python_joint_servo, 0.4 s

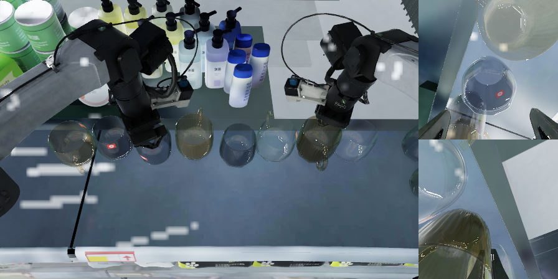R joints 16 117 98 -66 -1 -49, 394 -281 90, 8 4 -100, 91 -41 5, 9. L joints -37 129 124 -80 2 28, 355 119 122, 3 -8 -100, -91 -42 0, 92. Camera -6 -1 709, 49 -2 -87, -1 -100 2
right.servo_j([0.287, 2.046, 1.704, -1.144, -0.015, -0.858])
right.gripper.move(0.009)
left.servo_j([-0.652, 2.250, 2.157, -1.402, 0.043, 0.483])
left.gripper.move(0.092)

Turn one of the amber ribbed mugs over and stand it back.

right.servo_j([0.275, 2.010, 1.617, -1.065, -0.025, -0.864])
right.gripper.move(0.000)
left.servo_j([-0.652, 2.260, 2.166, -1.409, 0.043, 0.481])
